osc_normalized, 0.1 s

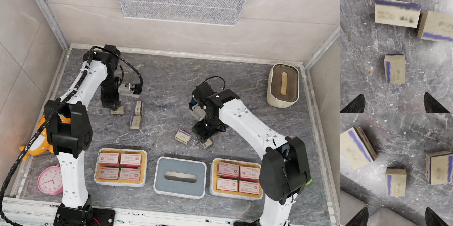R 321 -99 87, 0 0 -100, 63 -78 0, 73. L 429 271 86, 1 0 -100, -99 -17 -1, 74. Camera -25 29 917, 45 2 -89, 9 -100 2

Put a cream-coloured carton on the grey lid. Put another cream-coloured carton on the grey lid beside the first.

[-0.001, 0.004, -0.032, 0.010, 0.000, 0.001, -0.34, 0.007, 0.005, -0.025, -0.002, -0.026, -0.002, -0.35]
